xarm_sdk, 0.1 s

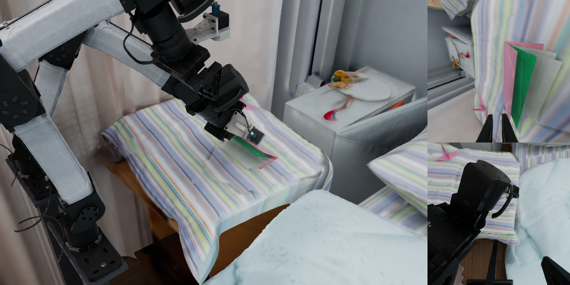R 270 -183 310, 46 1 -89, 1 -100 -1, 95. L 450 -121 93, 71 3 -71, -71 -2 -71, 12. Camera -158 -761 716, 50 62 -61, 78 -63 0
right.set_servo_cartesian([269.9, -182.7, 310.2, -179.3, -27.6, 0.2])
right.set_gripper_position(850)
left.set_servo_cartesian([449.8, -121.4, 92.9, -135.1, 0.4, -88.0])
left.set_gripper_position(111)

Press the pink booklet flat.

right.set_servo_cartesian([269.9, -182.7, 310.3, -179.3, -27.6, 0.2])
left.set_servo_cartesian([449.1, -120.7, 90.0, -135.3, 0.6, -87.7])
left.set_gripper_position(116)
